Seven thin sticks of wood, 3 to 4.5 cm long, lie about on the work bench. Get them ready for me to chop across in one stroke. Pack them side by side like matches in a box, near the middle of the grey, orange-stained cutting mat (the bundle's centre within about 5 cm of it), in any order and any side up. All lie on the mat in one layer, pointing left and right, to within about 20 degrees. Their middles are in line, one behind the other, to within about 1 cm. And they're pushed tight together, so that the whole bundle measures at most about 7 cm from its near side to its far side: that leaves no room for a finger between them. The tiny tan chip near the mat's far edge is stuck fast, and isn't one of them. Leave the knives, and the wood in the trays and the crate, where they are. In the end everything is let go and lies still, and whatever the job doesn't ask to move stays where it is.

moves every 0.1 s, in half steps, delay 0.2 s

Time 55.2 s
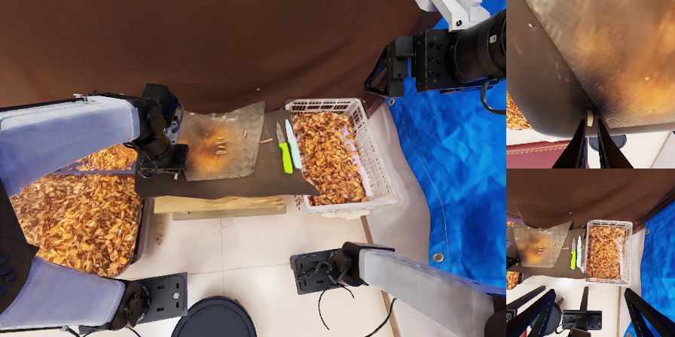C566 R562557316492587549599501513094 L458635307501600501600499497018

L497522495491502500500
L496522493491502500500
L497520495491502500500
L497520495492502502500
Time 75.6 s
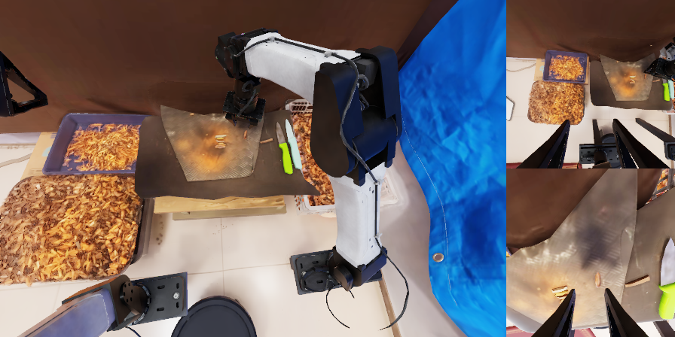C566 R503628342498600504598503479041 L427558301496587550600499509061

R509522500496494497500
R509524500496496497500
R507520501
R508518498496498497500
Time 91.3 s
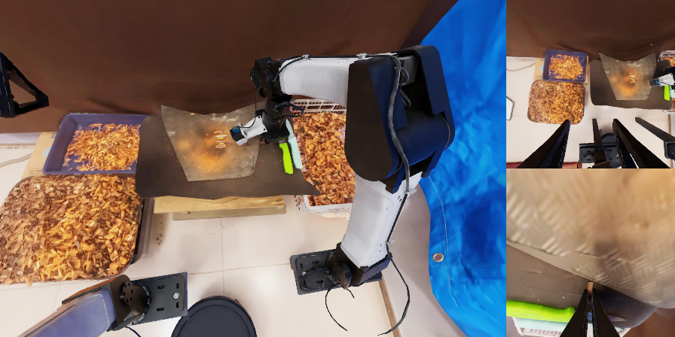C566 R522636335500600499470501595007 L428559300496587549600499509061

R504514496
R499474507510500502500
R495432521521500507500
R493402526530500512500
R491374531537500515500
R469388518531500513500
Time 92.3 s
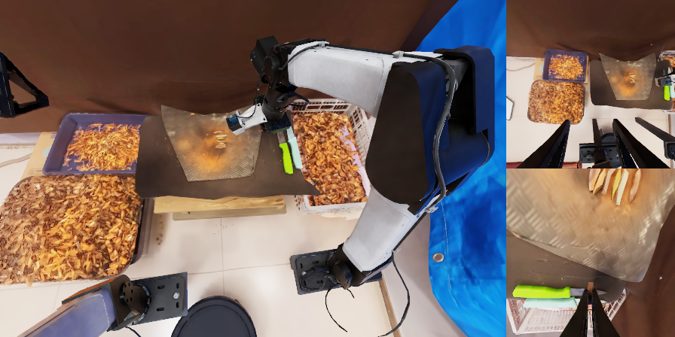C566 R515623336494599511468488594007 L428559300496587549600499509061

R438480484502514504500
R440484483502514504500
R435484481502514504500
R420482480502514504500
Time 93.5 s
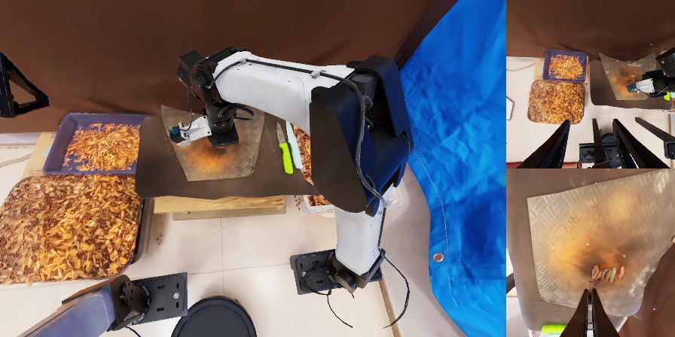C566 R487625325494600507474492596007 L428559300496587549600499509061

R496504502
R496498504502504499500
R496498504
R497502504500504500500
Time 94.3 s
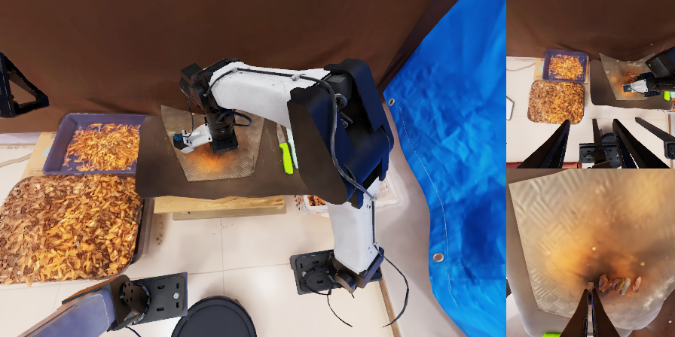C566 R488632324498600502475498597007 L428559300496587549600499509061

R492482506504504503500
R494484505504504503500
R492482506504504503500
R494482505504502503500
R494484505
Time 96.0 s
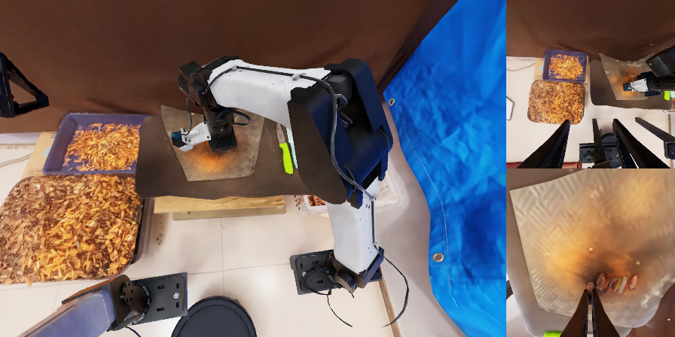C566 R487630325497600503477496597007 L428559300496587549600499509061

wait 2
R502516499498500496500
R502532499495500494500
R504540496494500492500
R507548492491500491500
R510554488490500489500
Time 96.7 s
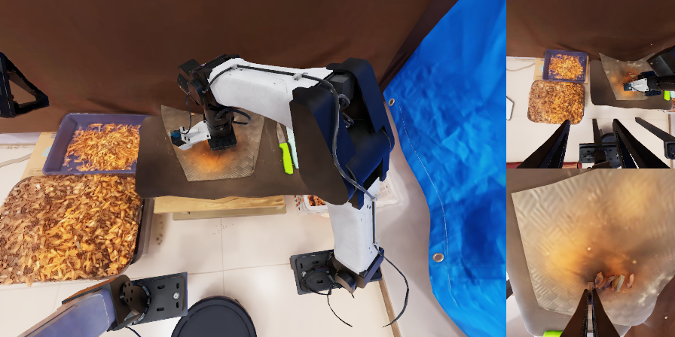C566 R486629326496600504477495597007 L428559300496587549600499509061

R510552488490500489500
R511546490491500491500
R509540491492500493500
R509538491492500493505
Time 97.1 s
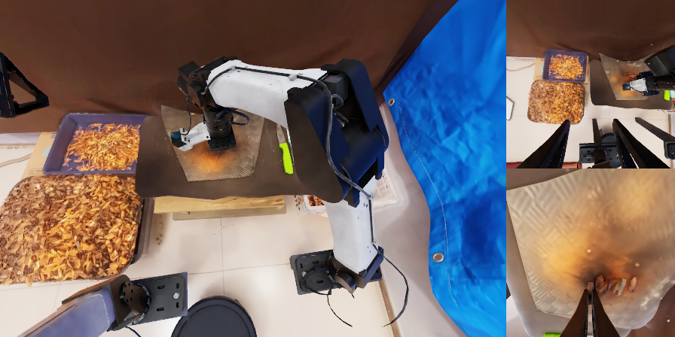C566 R487631325498600502476497597007 L428559300496587549600499509061

R509538491492500493505
R509538491492500493500
R507532492495500494500
R506520495
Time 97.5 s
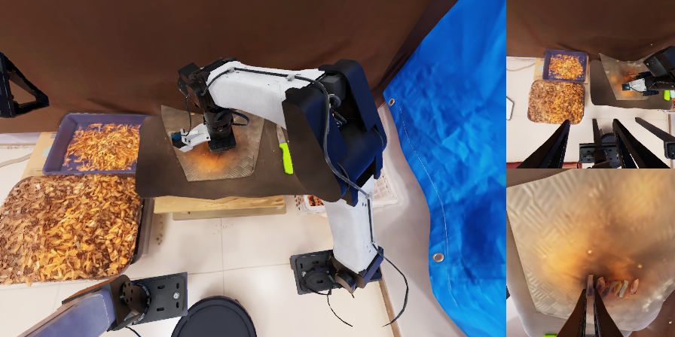C566 R487634325499600501476499597011 L428559300496587549600499509061

R506514495
R499474503504500504500
R491436509513500512500
R487406513518500518500
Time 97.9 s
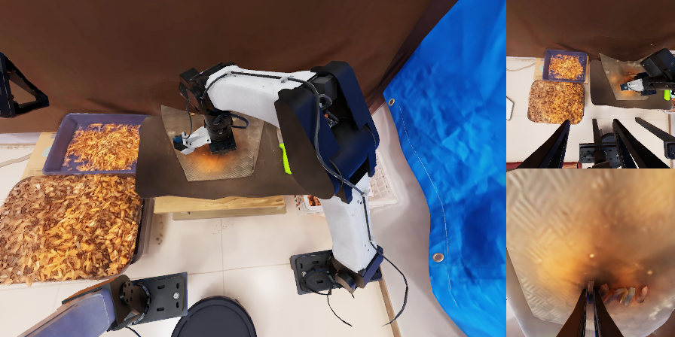C566 R487635325500600500476500597011 L428559300496587549600499509061

R484378517524500521500
R485388532521500519500
R490416543515500512500
R494454555507500505540
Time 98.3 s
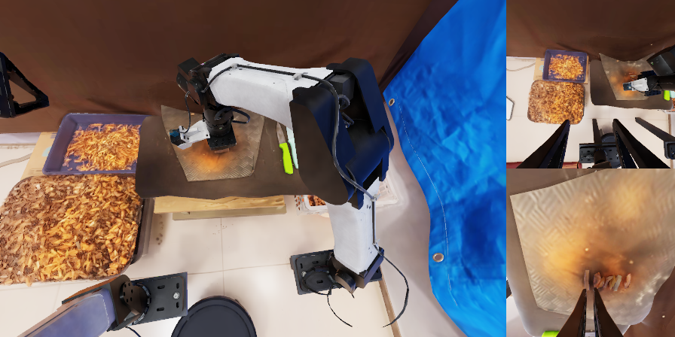C566 R485623327493599508477490597011 L428559300496587549600499509061

R499480556503500501540
R506500539499500498540
R513516516496500496540
R512516501496498496535
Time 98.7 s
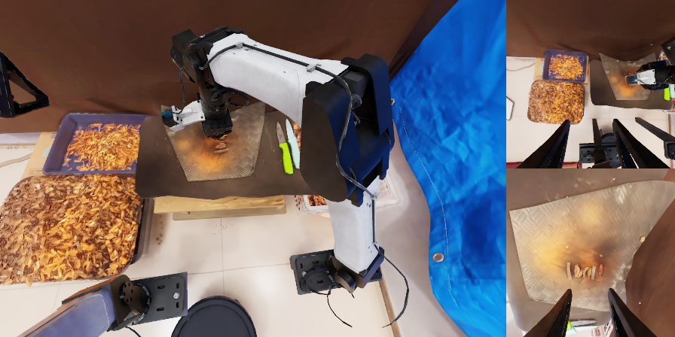C566 R483621335491599511478488597059 L428559300496587549600499509061

R507514501496498497516
R505514502496498497500
R505514502
R505512502496500497500
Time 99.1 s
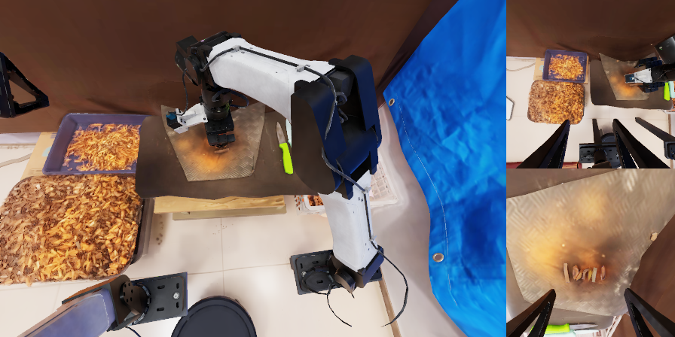C566 R484624334494600507477491597094 L428559300496587549600499509061

R504510503
R504512503496500497500
R504508503
R503500505
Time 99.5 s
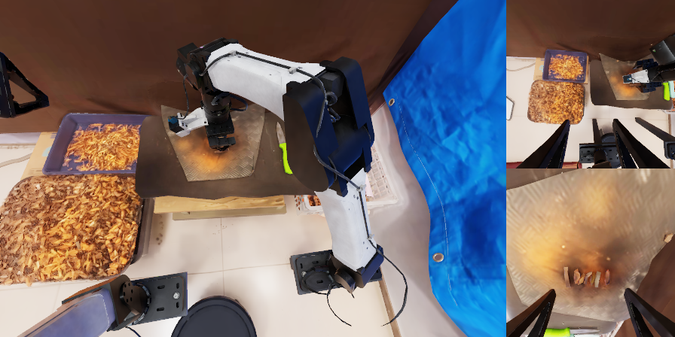C566 R485629333496600504477495597094 L428559300496587549600499509061

R501490506
R501488506
R501488506
R501488506
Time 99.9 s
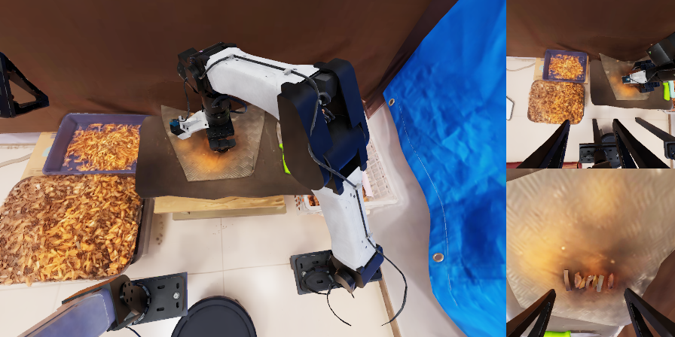C566 R485629334497600504477496597094 L428559300496587549600499509061

R501488506
R501488506
R501488506
R498490505
R499490503
R498492501
R497494499
R497494499
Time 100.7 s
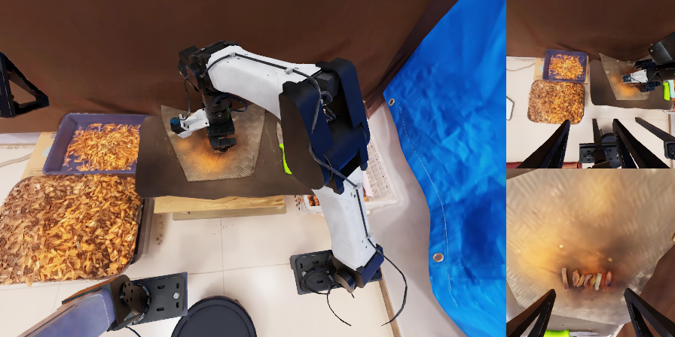C566 R485629334497600504477495597094 L428559300496587549600499509061

R498494501
R498494501
R498494501
R498494501
R498494501
R498494501
R498494501
R498494501
R502508499499500498500
R504520498496500497500
R505528497496500496500
R505532497493500495500
R506538495492500493500
R506544495492500493500
R511554490489500492500
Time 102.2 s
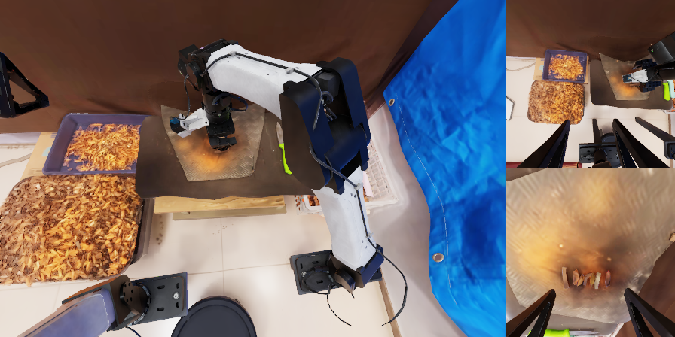C566 R485628334496600505477494597094 L428559300496587549600499509061

R511556490488500490500
R512558487488500490500
R512558487488500490500
R511552490489500492500
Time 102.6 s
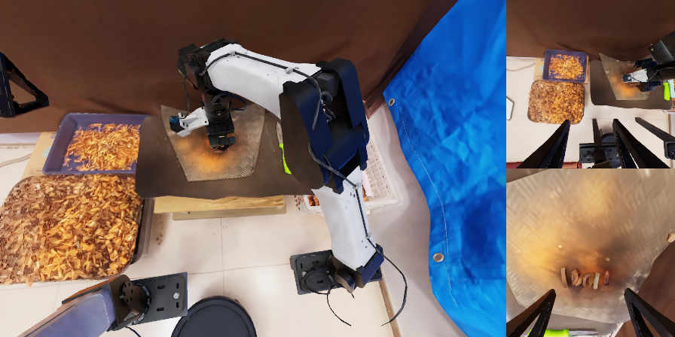C566 R485629334497600504476495597094 L428559300496587549600499509061

R511550490489500492500
R511550490491500491500
R511548490491500491500
R511548490491500491500
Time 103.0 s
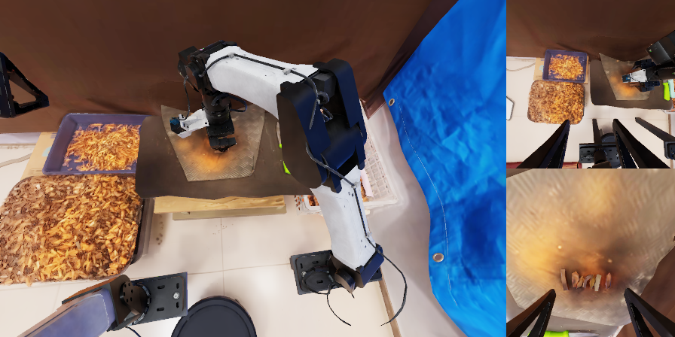C566 R485630334497600504476496597094 L428559300496587549600499509061

R511546490491500491500
R509540491492500493494
R506524495496500496494
R504506498499500498489
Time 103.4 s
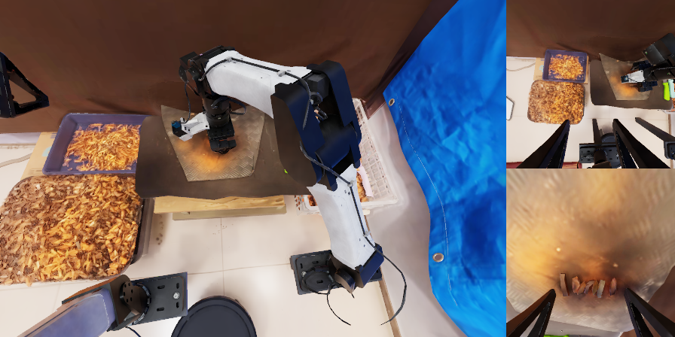C566 R486635333500600500476500597090 L428559300496587549600499509061

R502504499500500500493
R502504499500500500489
R502504499500500500493
R502504499500500500489
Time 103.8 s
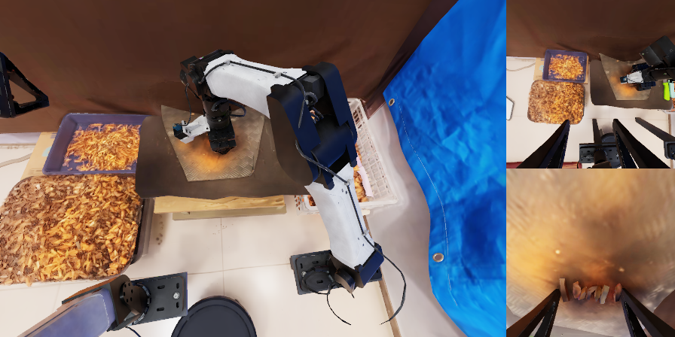C566 R486635333500600500476500597079 L428559300496587549600499509061

R503504501500500500492
R503504501500500500489
R503504501500500500493
R503502501500500500495
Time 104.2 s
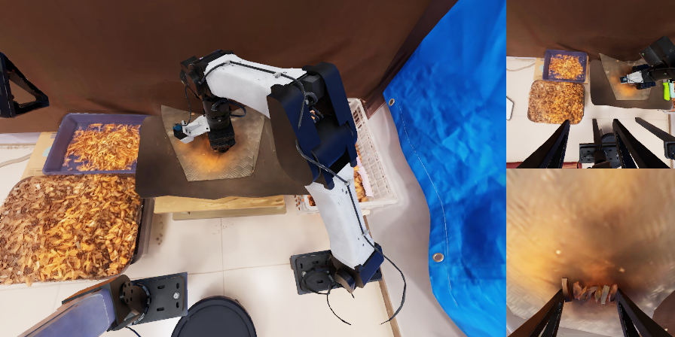C566 R486635333500600500476500597066 L428559300496587549600499509061

R504504500
R504502498
R504502498
R504502498
R504502498
R504502498
R504502498
R504502498
R504502498
R504502498
R504502498
R504502498
R504502498
R504502498
R504502498
R504502498
R504502498
R504502498
R504502498
R504502498
R504502498
R504502498
R504502498
R504502498
R504502498
R504502498
R504502498
R504502498
R504502498
R504502498
R504502498499496498500
R504502498499492498500
R504502498499488498500
R503502501499484498500
R503502501499486498500
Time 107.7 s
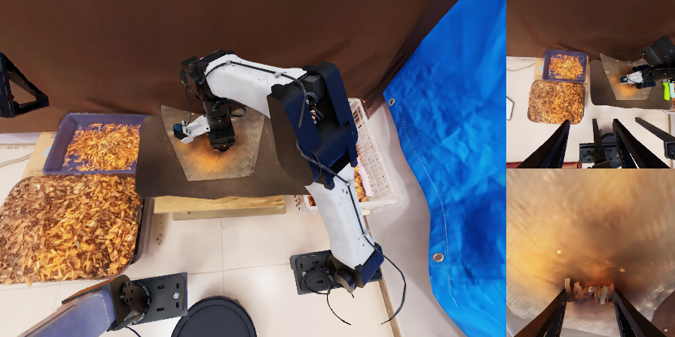C566 R486635333499600500474500597061 L428559300496587549600499509061

R502502499499488498500
R502502499499492498500
hold
hold
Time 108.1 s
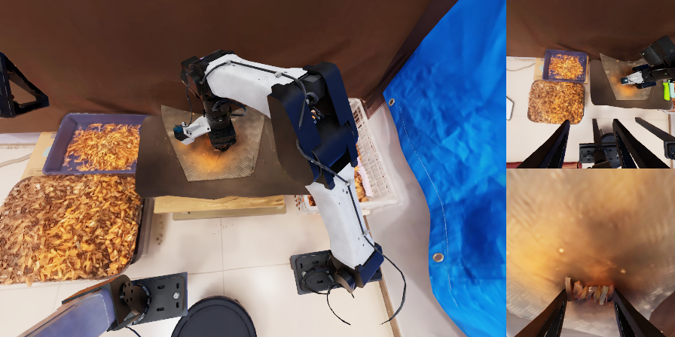C566 R486635333499600499471500596061 L428559300496587549600499509061

hold
hold
hold
hold
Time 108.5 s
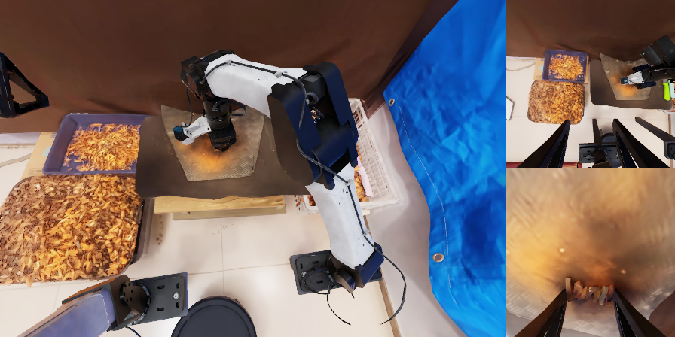C566 R486635333499600499469500595061 L428559300496587549600499509061

hold
hold
hold
hold
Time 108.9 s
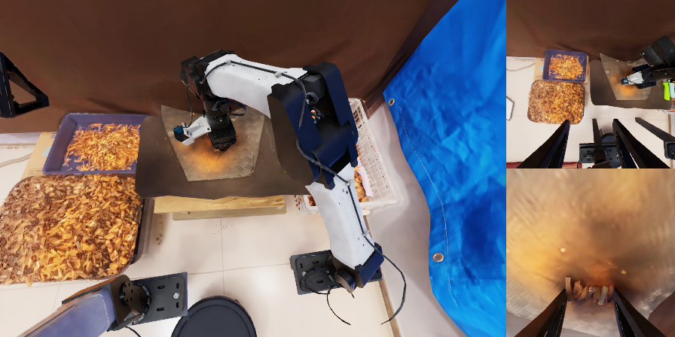C566 R486635333499600499468500595061 L428559300496587549600499509061

R502502499499502498495
R502502499500502500495
hold
hold
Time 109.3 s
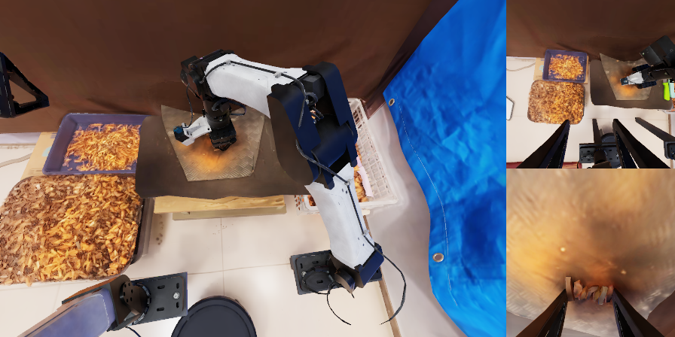C566 R486635333500600500468500595057 L428559300496587549600499509061

hold
hold
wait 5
R499500498500502500516
R500498500500502500516
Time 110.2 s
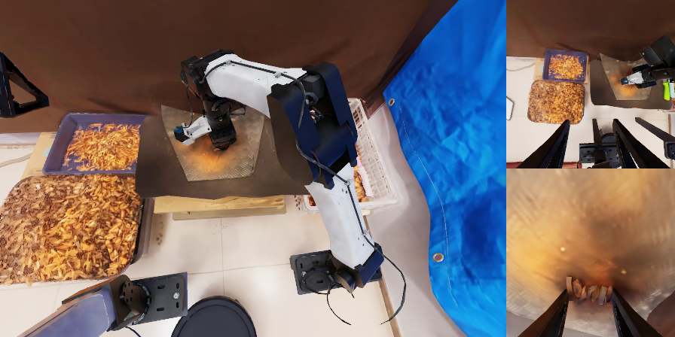C566 R486635334500600500468500595060 L428559300496587549600499509061

R498466501504502504510
R496436497508502507500
R492406502515502512500
R487378506520500517500
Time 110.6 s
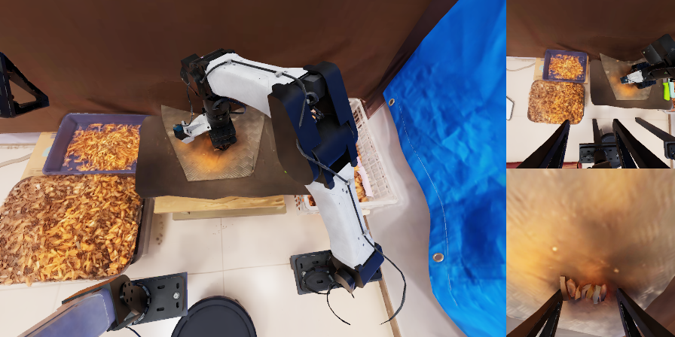C566 R486635335499600502468498595073 L428559300496587549600499509061

R502374513517500516500
R518386513513500512500
R543412510504500504500
R551432508501498502500
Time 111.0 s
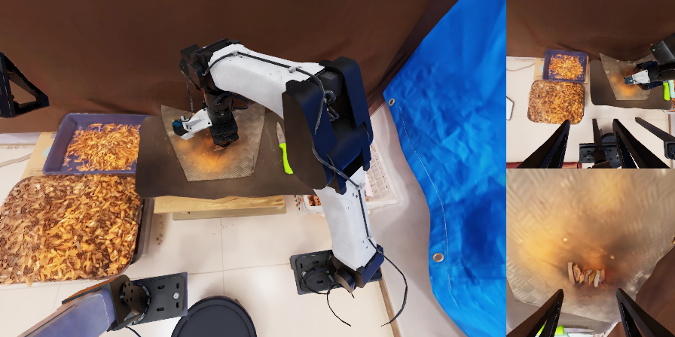C566 R488626334497600505469494595073 L428559300496587549600499509061

R547436505501496502500
R537436502502496504500
R527436500503494505500
R520442499505494506500
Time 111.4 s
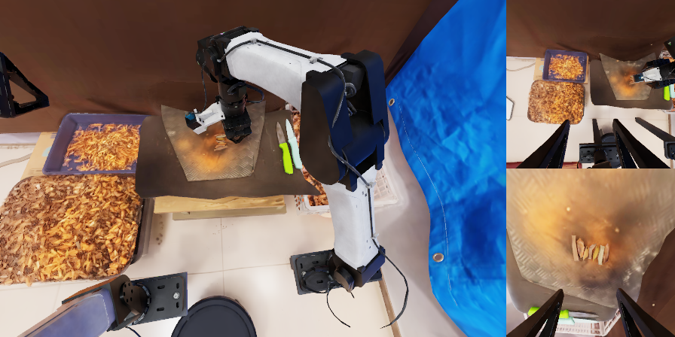C566 R497624336501600500471500596073 L428559300496587549600499509061

R515446499505494506500
R512448501505494506500
R508446503508494507500
R509448504508496507500
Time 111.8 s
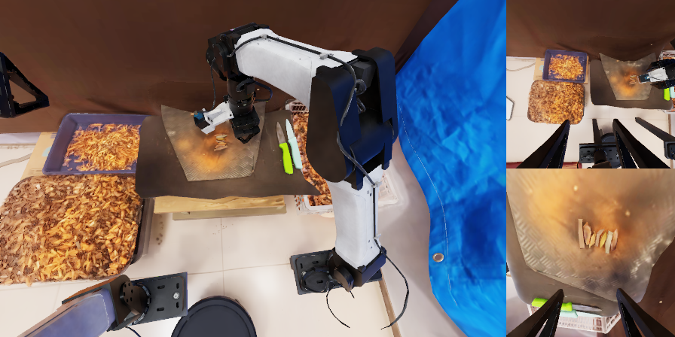C566 R502624335503600497471504596073 L428559300496587549600499509061

R509448504508496507500
R504448504508496507500
R500446504508496507500
R495446503511496508500
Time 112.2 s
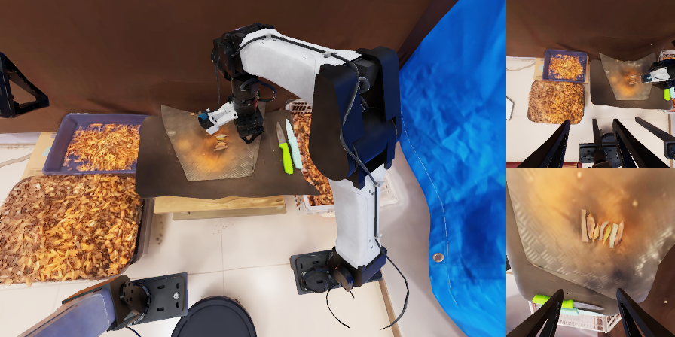C566 R504624335504600496471505596073 L428559300496587549600499509061

R493446504511496508500
R491446504511496508500
R490446507512496510500
R490450507511496508500
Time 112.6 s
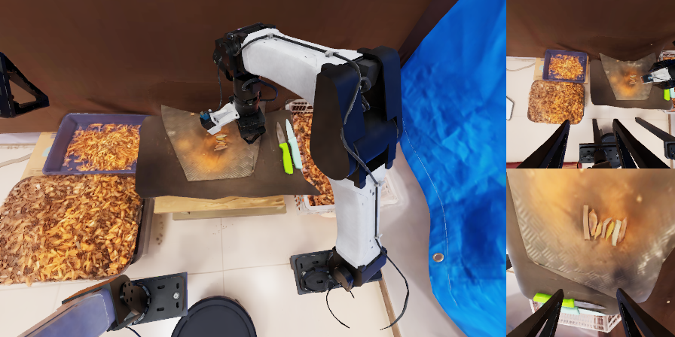C566 R505624335504600495471506595073 L428559300496587549600499509061

R491462504508498507500
R493482504
R495496503
R495502503
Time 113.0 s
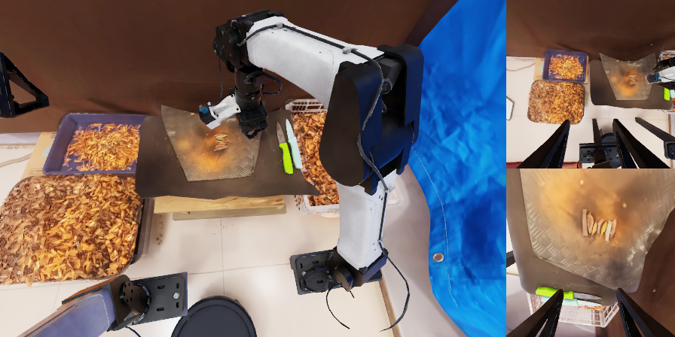C566 R505617335501600500469500595073 L428559300496587549600499509061

R495502503
R496504500
R497506499
R499508498
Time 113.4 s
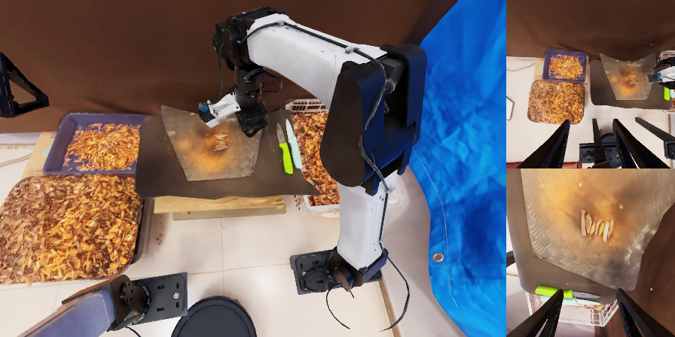C566 R504616336500600501469499595073 L428559300496587549600499509061

R500506500
R500506500
R500506500
R500506500
R500506500
R500506500
R500506500
R500506500
R500506500
R500506500
R500506500
hold
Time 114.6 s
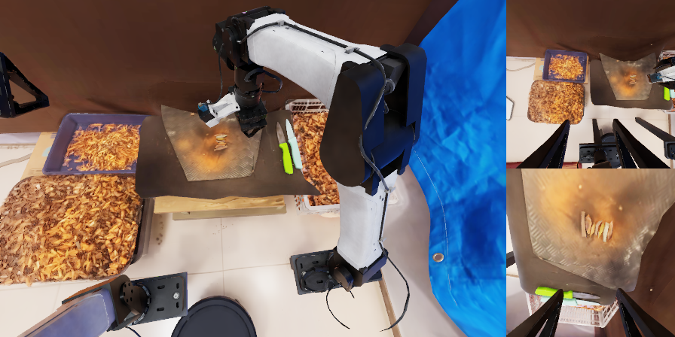C566 R504617336500600500469500595073 L428559300496587549600499509061

hold
hold
hold
hold
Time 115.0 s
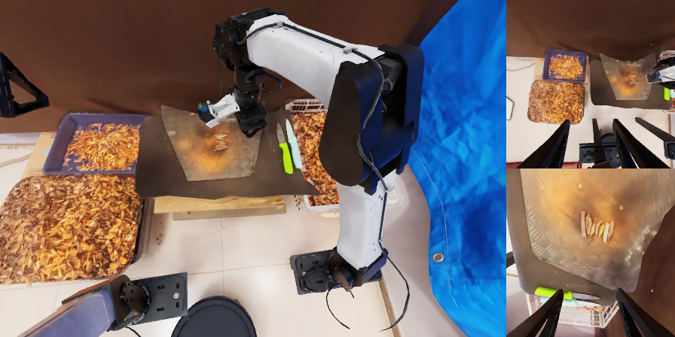C566 R504617336500600500469500595073 L428559300496587549600499509061

done
